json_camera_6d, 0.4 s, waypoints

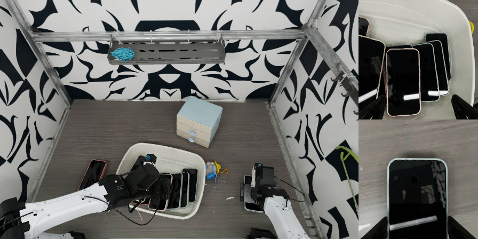R 303 302 875, 14 29 95, 98 9 -17, 74. L -73 251 809, 40 19 89, 91 -6 -40, 90. Camera 910, 0 -62 -78
{"right": {"position": [0.303, 0.302, 0.875], "rotation": [0.130, -0.952, 0.277, 0.982, 0.085, -0.168], "gripper": 0.074}, "left": {"position": [-0.073, 0.251, 0.809], "rotation": [0.028, -0.979, 0.200, 0.915, -0.056, -0.400], "gripper": 0.090}}

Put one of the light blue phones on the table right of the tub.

{"right": {"position": [0.306, 0.293, 0.885], "rotation": [0.097, -0.975, 0.202, 0.986, 0.067, -0.152], "gripper": 0.033}, "left": {"position": [-0.076, 0.269, 0.831], "rotation": [0.018, -0.979, 0.204, 0.933, -0.057, -0.354], "gripper": 0.090}}
